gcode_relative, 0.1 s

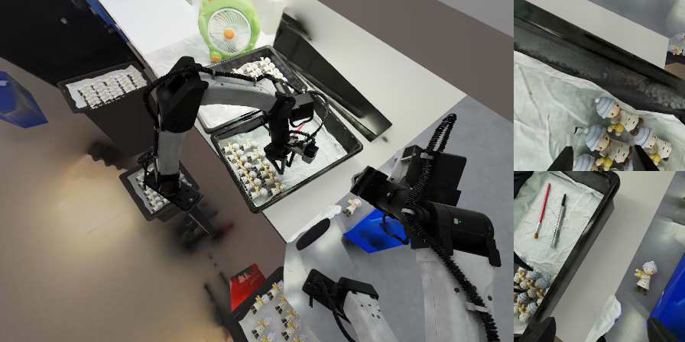R 237 -207 226, 51 30 -81, 10 -95 -29, 70. L 238 9 96, -35 -45 -83, -94 11 33, 44. Camera -84 -90 721, 38 24 -90, 54 -84 0

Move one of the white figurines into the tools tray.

T1 G91 G1 X0.0 Y0.0 Z0.0 A0.0 B0.0 C0.0 S70.2
T2 G91 G1 X-0.8 Y-1.6 Z-3.0 A-0.2 B0.1 C-0.5 S45.3
